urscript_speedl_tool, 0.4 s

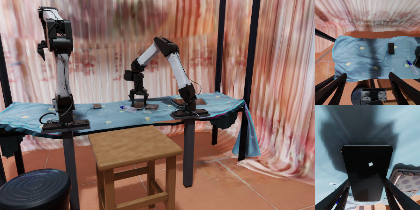R -120 345 1402, 0 100 0, 99 0 -17, 74. L -562 51 1233, -17 87 45, 94 2 33, 95. Camera 367, 0 25 97, 100 0 0

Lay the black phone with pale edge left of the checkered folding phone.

speedl(in_tool([0.000, 0.002, 0.001, 0.00, 0.00, 0.00]), a=5) # right
rq_move(107) # right
speedl(in_tool([0.000, 0.000, 0.000, 0.00, 0.00, 0.00]), a=5) # left
rq_move(0) # left
